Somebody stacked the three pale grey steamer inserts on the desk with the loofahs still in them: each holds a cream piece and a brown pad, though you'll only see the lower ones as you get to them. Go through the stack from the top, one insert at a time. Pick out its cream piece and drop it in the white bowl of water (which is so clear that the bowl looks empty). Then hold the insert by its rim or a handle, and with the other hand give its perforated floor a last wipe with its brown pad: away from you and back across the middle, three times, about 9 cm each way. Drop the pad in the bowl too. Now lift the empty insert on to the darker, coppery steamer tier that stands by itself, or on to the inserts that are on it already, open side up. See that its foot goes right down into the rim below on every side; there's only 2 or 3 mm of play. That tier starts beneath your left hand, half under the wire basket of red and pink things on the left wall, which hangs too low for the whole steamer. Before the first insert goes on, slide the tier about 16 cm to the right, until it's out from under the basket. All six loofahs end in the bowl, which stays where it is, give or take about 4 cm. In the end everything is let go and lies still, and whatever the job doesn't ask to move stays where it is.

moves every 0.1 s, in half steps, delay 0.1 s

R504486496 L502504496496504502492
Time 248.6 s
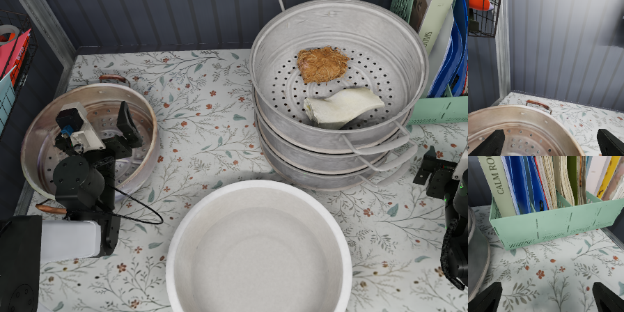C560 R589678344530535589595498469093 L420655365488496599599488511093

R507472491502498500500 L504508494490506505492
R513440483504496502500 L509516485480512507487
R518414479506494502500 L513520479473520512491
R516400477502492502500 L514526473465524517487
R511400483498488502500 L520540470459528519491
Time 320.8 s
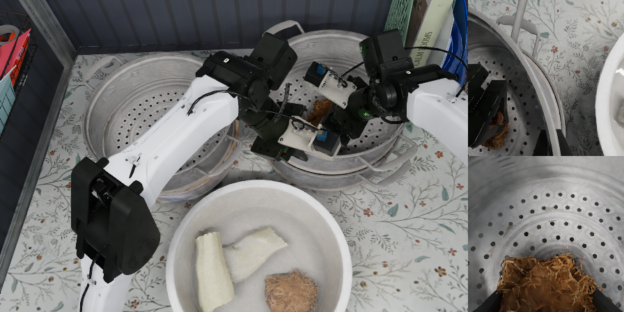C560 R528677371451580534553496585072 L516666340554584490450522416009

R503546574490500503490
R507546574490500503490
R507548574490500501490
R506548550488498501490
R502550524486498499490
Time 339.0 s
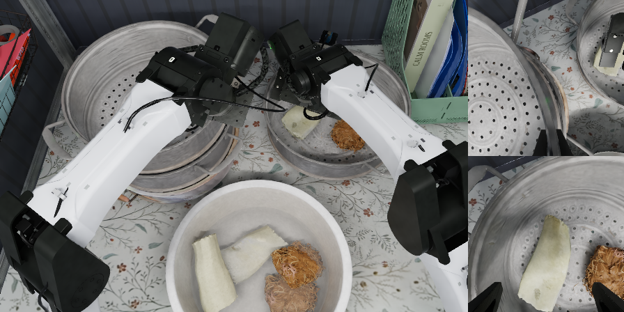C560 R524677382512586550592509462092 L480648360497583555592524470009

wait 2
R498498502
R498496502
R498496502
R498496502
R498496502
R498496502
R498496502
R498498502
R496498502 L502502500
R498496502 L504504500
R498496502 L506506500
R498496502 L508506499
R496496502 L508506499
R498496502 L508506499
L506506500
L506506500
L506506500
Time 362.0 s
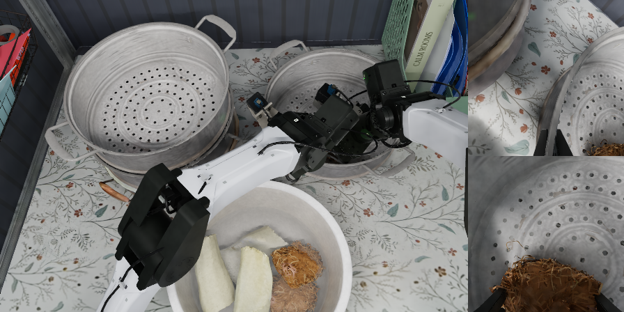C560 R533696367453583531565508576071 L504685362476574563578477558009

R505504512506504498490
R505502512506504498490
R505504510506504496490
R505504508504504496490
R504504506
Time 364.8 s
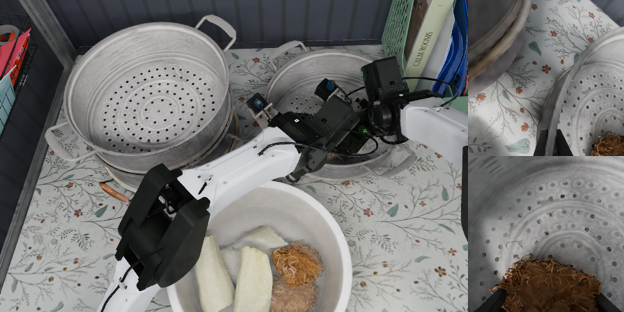C560 R533696374455582535567505574071 L504685362476574562578477558009

R509520592
R512522587
R512526581494498496490
R510530557492498497490
R509534537492498497490
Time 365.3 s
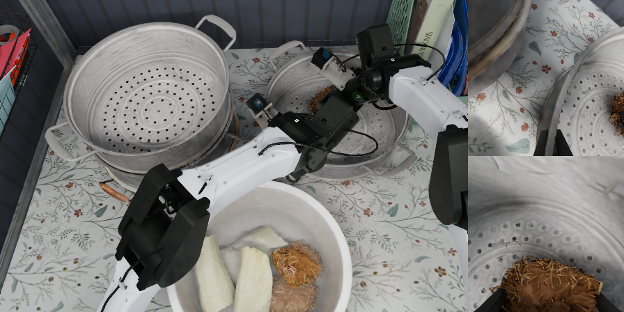C560 R534696394455582537567503574071 L504685362476574562578477558009

R508534493490498497490
R506532469492498499490
R505532435494498500490
R504526412494498500490
R500528396492498499490
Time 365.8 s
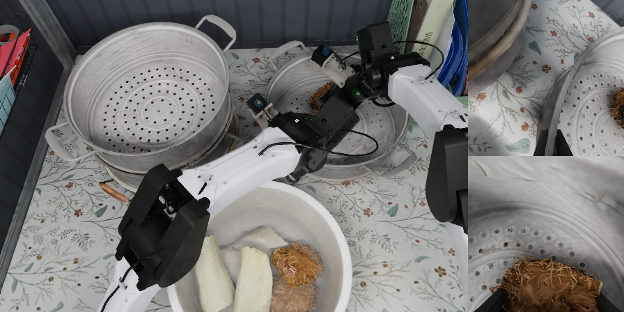C560 R534696389455581538567503575071 L504685362476574562578477558009

R499532428492500499490
R495530430492500499490
R490530422492500501490
R489526401490500499490
R489528409488500499490
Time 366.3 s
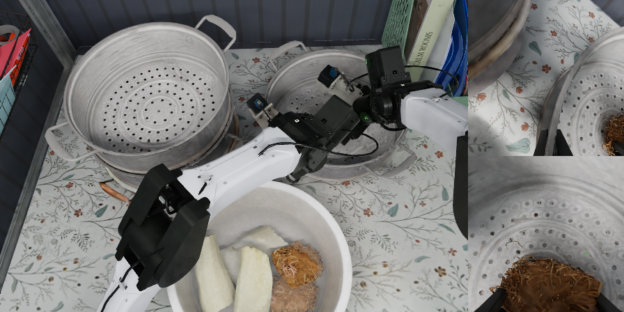C560 R535695375454579539566502575071 L504685362476574562578477558009

R489530429488500499490
R496528474490500499490
R498526506488500497490
R501526540488500497490
R503526568490500497490
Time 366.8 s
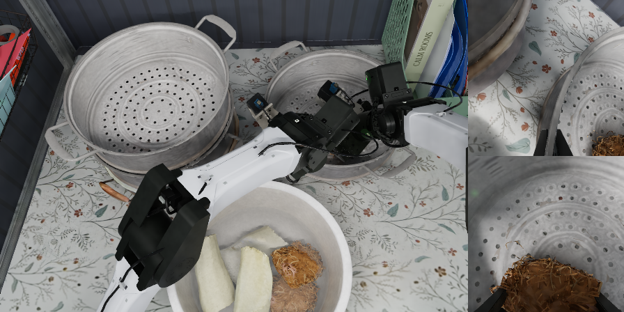C560 R534696372454581536566504575071 L504685362476574562578477558009

R506530580492500497490
R508532580492500495490
R514534579492500495490
R518534577492500495490
R518536557490500495490
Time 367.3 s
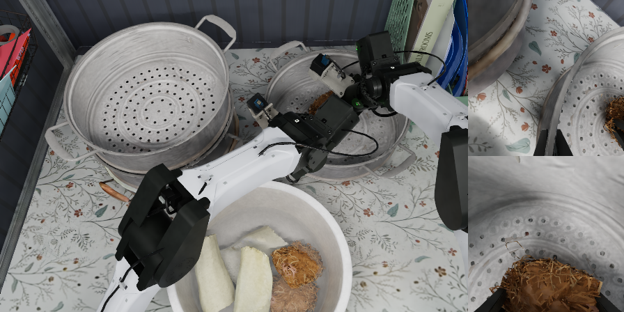C560 R533696390454581536566504575071 L504685362476574562578477558009

R517540537490500495490
R514540495490500495490
R510540467492498497490
R509538435492500497490
R506532411492500499490
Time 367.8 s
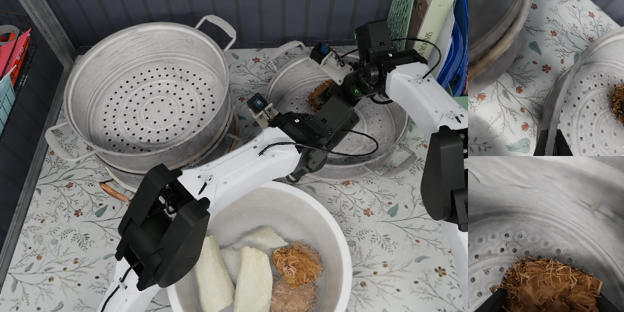C560 R533696394454580538566503575071 L504685362476574562578477558009

R502534394488500497490
R504536421490500497490
R499536426490500497490
R494534418490500499490
R493532398488500499490
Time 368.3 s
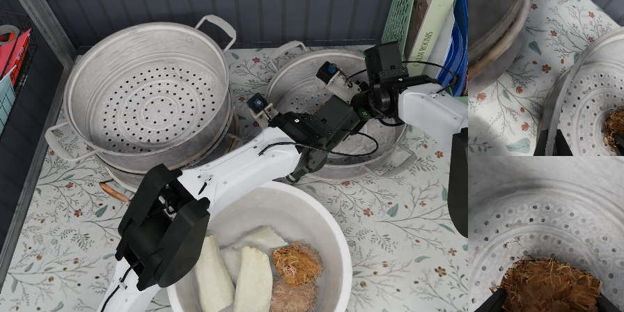C560 R535696380453579540566501575071 L504685362476574562579477558009

R491534406486500497490
R491536426486502497490
R496532474488502497490
R498530506486502497490
R501530540486500495490
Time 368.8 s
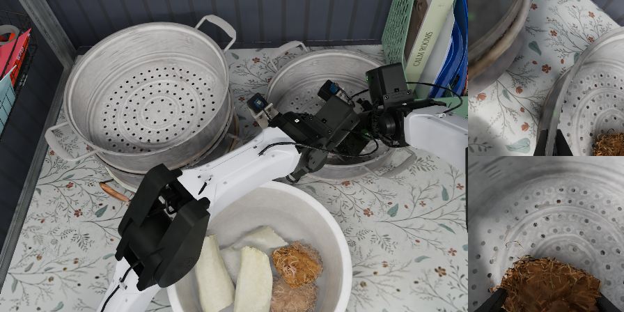C560 R534696370453580538566503575071 L504685362476574562579477558009

R503532568488500495490
R508534580490500495490
R510536578490500495490
R516538579490500495490
R520540579490500495490
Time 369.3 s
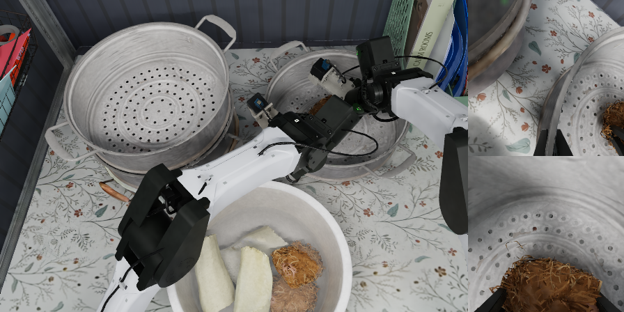C560 R532696386453581536566504575071 L504685362476574562579477558009

R520540553490500495490
R518542525490500495490
R515542479488500495490
R511540455492500497490
R509538425492500497490
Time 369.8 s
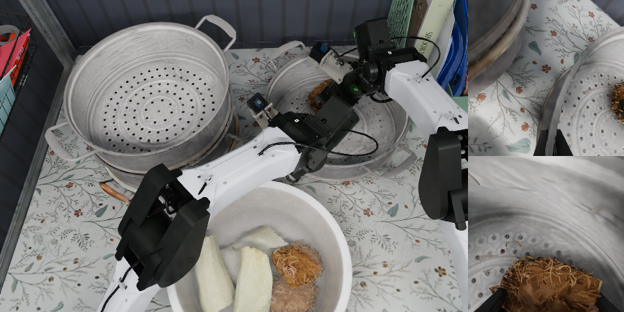C560 R533696395454580537566503575071 L504685362476574562579478558009

R507534403490500497490
R505538397488500497490
R504538423490502497490
R499538432490500497490
R495536438490500497490
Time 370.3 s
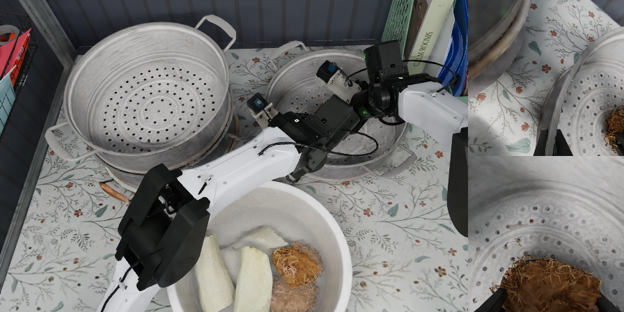C560 R535696382453579539566502575071 L504685362476574562579478557009

R495534432488500497490
R495534434486502495490
R496536442486502495490
R496534448484502495490
R496534450484500497490
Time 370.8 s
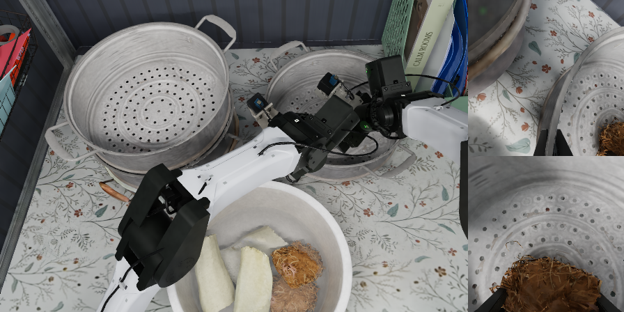C560 R534696375453579540566501575071 L504685362476574562579478557009

R497532452484500497490
R496532450484500497490
R497532454484500497490
R497532456484500497490
R495532460484500497490
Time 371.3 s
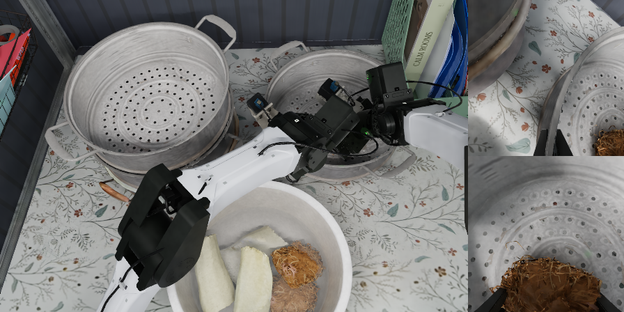C560 R534696372453578541566501575071 L504685362476574562579478557009

R495530462484500497490
R495530464484500497490
R496530466484500495490
R496530466484500495490
R500500500500500500490
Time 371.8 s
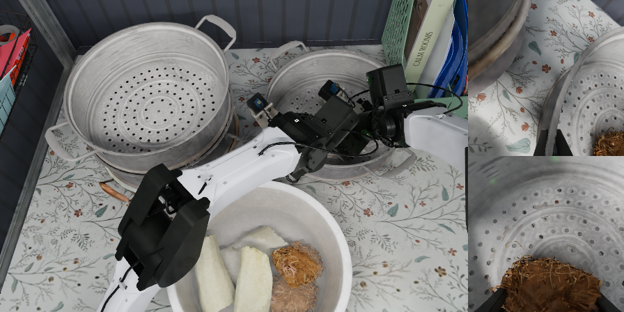C560 R534696371453578541567501575071 L504685362476574562579478557009

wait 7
R500486504
R501472510
R503446516504496506490
R508422522511492511490
R521384513522486520490
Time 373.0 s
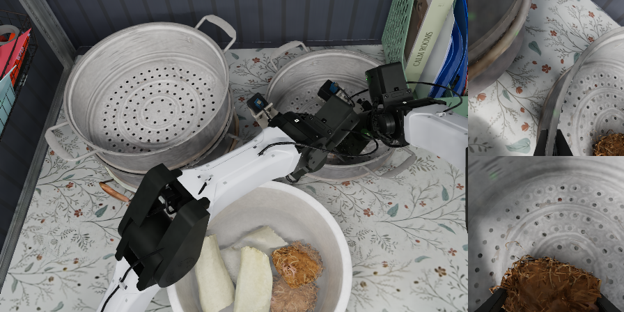C560 R534696369452580536565505575071 L504685362476574562579478557009

R539344507534482530490
R553316490545478533490
R554308470546474533490
R542326439544470527490
R530346416542468521490
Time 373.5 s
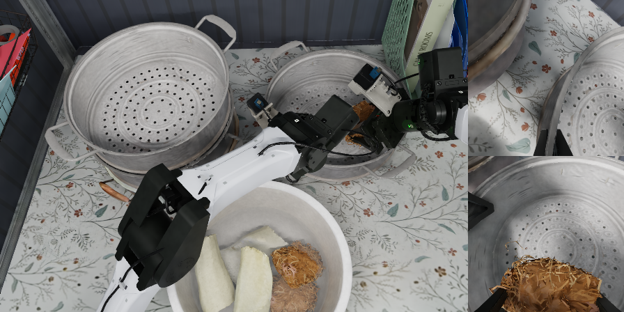C560 R546672362437566541558506581071 L504685362476574562579478557009

R508374391537466513490
R493392380537466507490
R469416374536466499490
R455436371536468493490
R439458378533470490490
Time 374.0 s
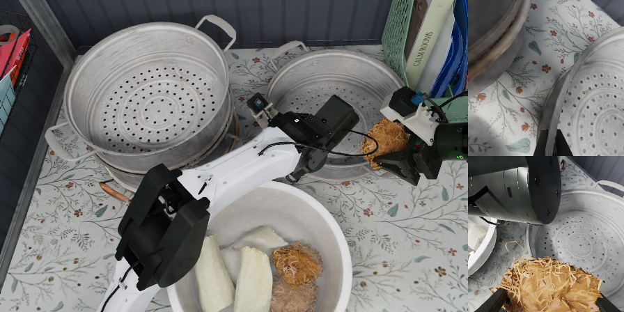C560 R546657335428559537543497590071 L504685362476574562579478557009

R423472383531472486490
R418486398527478484490
R417494408523484484490
R412496426517492489490
R407496441514496493490
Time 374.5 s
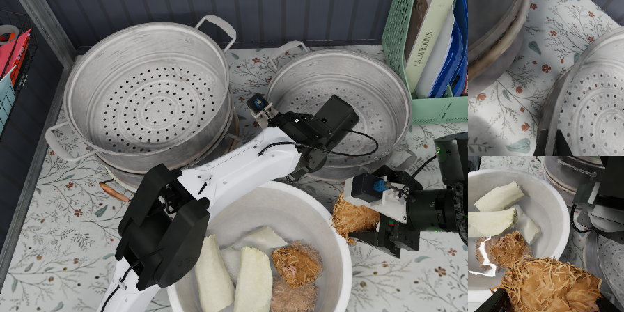C560 R527660304427564523520489597071 L504685362476574562579478557009

R400492455506502498490
R393488462500506504490
R387480464497510510490
R383480462493512515490
R391478468493514517490
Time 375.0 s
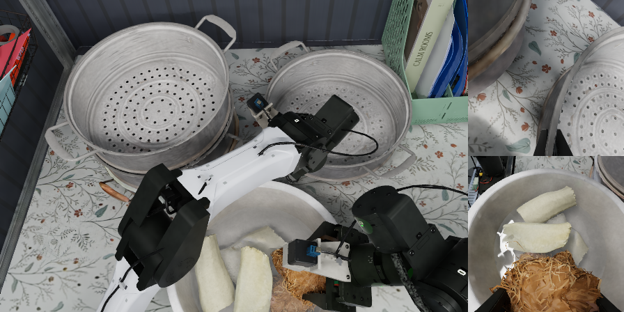C560 R508665286429570510509496599071 L504685362476574562579478557009

R398472475495516518490
R419464494501518520490
R432458505506516522490
R450452524510516521523
R460452529512514521523
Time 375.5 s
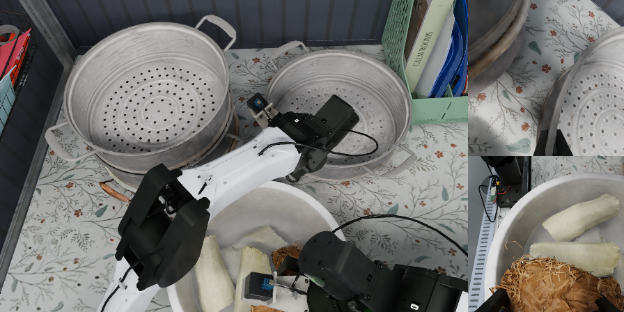C560 R496668275430572504511505599072 L504685362476574562579478557009

R466452533511510519520
R468452530513508519500
R468452528513506519500
R468452528513506519500
R470454524511504519500
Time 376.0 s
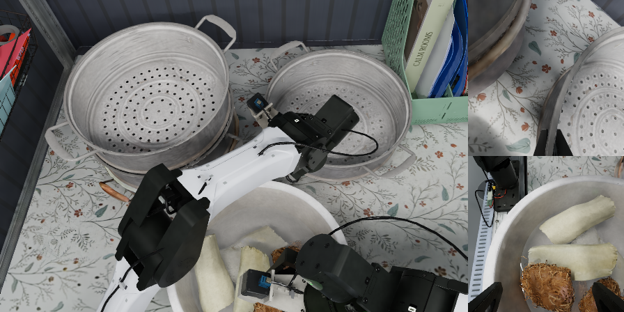C560 R495667277429570508515504599092 L504685362476574562579478557009

R473460520509502515500 L500488498
R481470513507502512500 L500476496502500498492
R488484507504500506500 L498462494
R496496502 L497446490504500496492
L497438490
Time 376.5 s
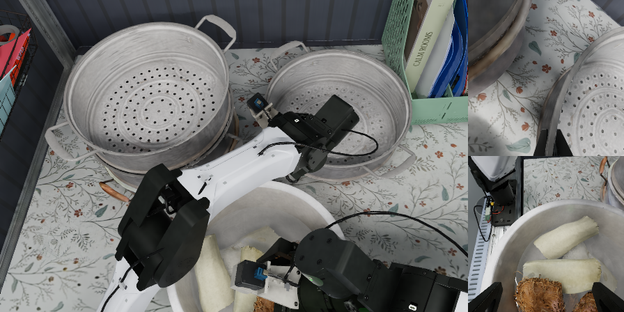C560 R491662279425565512516501599092 L503684361475575562579478557009

L499434492504498494492
L502442500507498491492
L506448506509498489492
L507452510511498489492
L509452509511496489492
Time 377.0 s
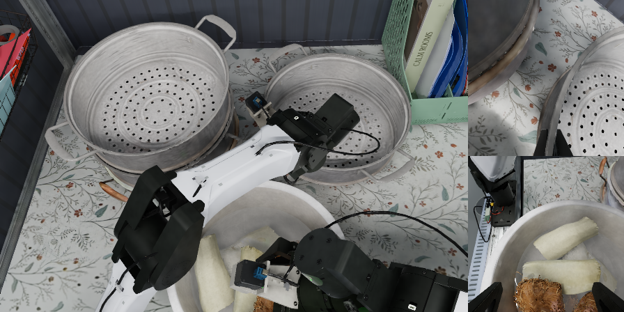C560 R491662280425565512516501599092 L502682359474576560580482557009

L509454511511496489492
L509452511511496489492
L509456511511496489492
L511460513511496487492
L511466515511496487492
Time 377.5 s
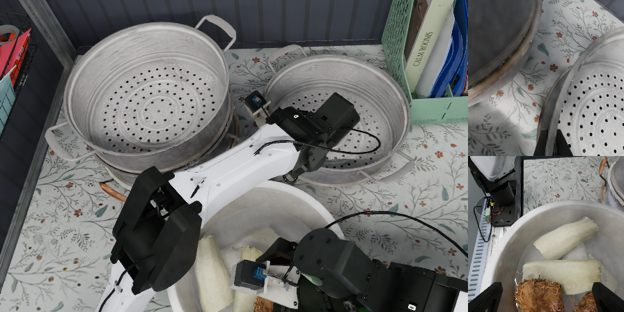C560 R491662280425565512516501599092 L501680358473576559581484557009

L513472517513496487492
L515474519513496487492
L515474519513496487492
L515476519513496487492
L513476519513496487492
L513478517511496487492
L511480515511496489492
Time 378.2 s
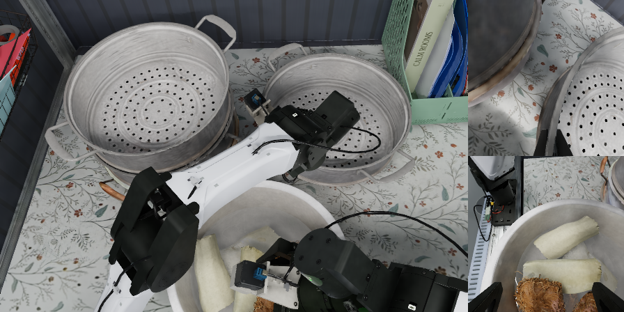C560 R491662279425565511516501599092 L502678358475576560580482557009

L507486512508496493492
L502494506504496496492
L498502502
L496506500
L494508500
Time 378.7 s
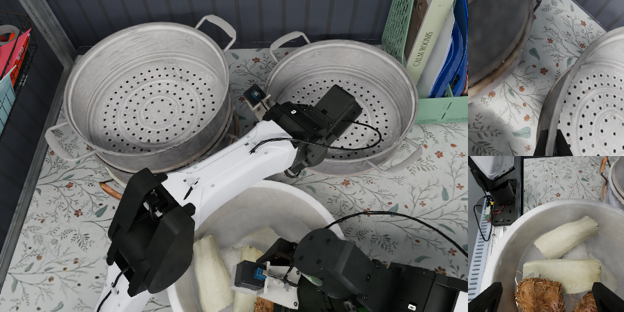C560 R491662279425565511516501599092 L504676360478575562578476557009

L494508500
L494508498
L496508498
L496506498
L496506498
L496494498
L496482498
L496464498500500504492
L498448500
L496424496506502500492
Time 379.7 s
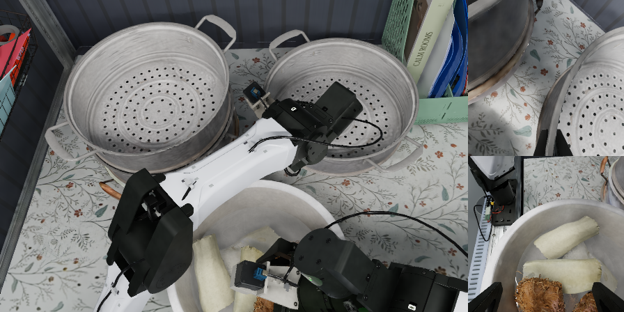C560 R491662279425565511516501599092 L504672360478575562578476557009

L491406493510504499492
L482384477512506499492
L480358469514508499492
L479340459518508497492
L477334454522508494492
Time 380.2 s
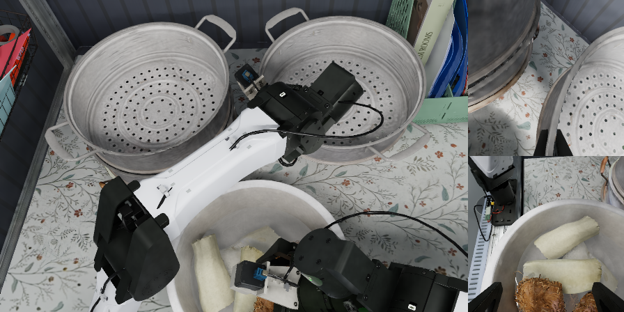C560 R491662279425565511516501599092 L501657358480572566578472555009

L468344446520506495492
L460360443516506497492
L452374443512506497492
L444384444512504497492
L435396455508504497492
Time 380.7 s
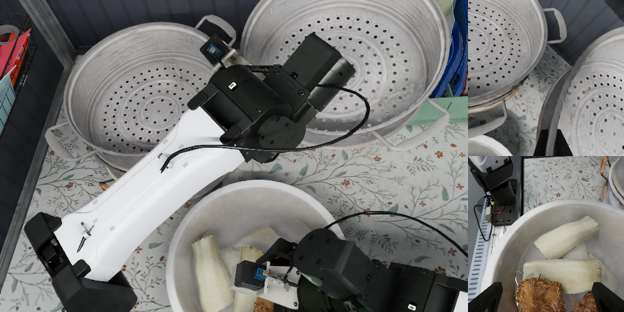C560 R491662279425565511516501599092 L494625347488565575577458548009

L429406465508502495492
L417428488504500496492
L408450507500498496492
L392476526492496499492
L388498532486496501492
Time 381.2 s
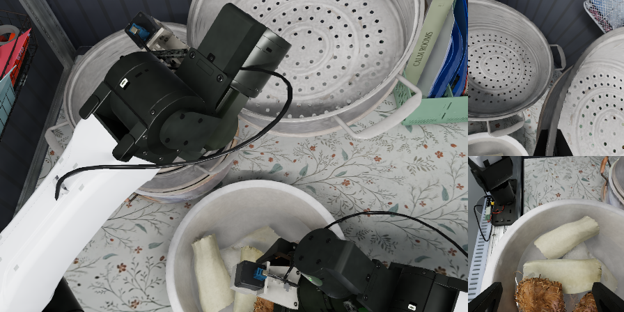C560 R491662279425565511516501599092 L474607344487561578573452549009

L392514526478498506492
L399520517475498508492
L402524507473500510492
L402518501473498510492
L404516499476498508492
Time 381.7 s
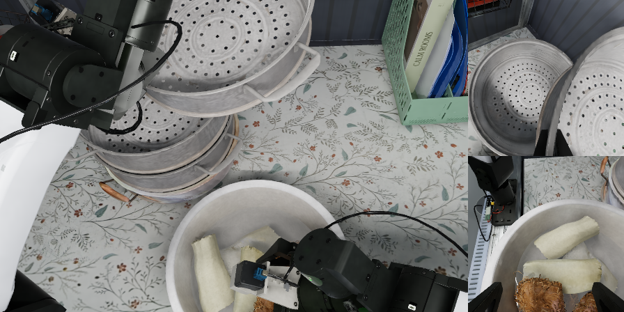C560 R491662279425565511516501599092 L446608347473569567568464564009

L404514497478498508492
L422522502482502505492
L438528505482504503492
L467530508486508501492
L489532515488512497492
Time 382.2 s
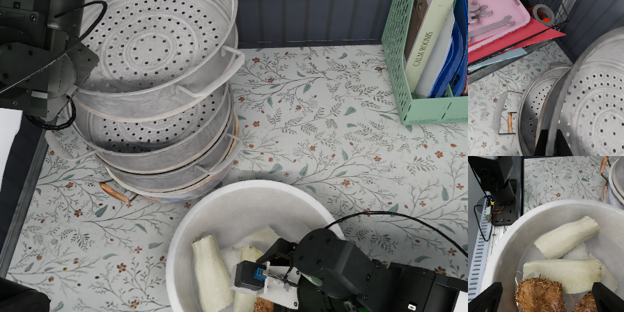C560 R491662279425565511516501599092 L424608345460571558563475574009

L509530517490514495492
L520524521493514492492
L526520520497512490492
L524518520497512490492
L524518520497510490492
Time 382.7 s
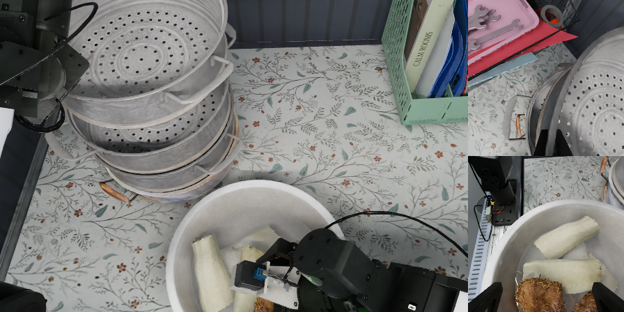C560 R491662279425565511516501599092 L422610345460573556564478574009

L524518520497510492492
L521516518499508492492
L517514517500506494492
L511510513500504496492
L507504508
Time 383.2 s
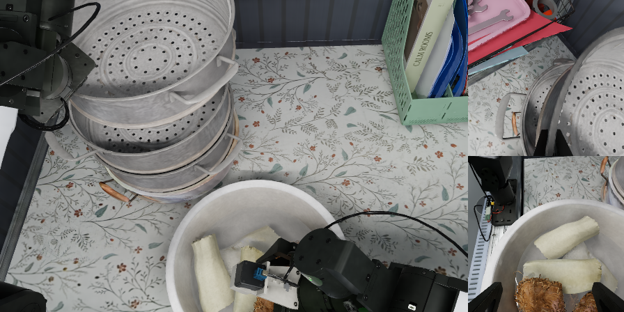C560 R491662279425565511516501599092 L425611346465574557566476571009

L502504506
L500504504
L500506502
L500506502
L500506502
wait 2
R504488498504502498500 L494510498
R506476496508502495500 L488516497
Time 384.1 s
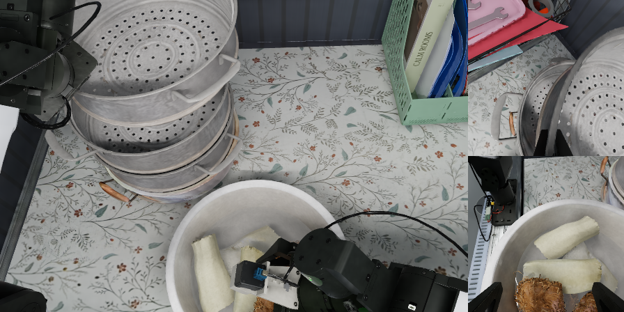C560 R491662279425565511515501599092 L425612347466574557566476571009

R506458500508500493500 L481522493500498500492
R509446507504500494500 L475516488506496498492
R507450510500502500500 L471504482512496495492
R504464506496504502500 L473496482518496493492
R508488499 L477490486520498495492
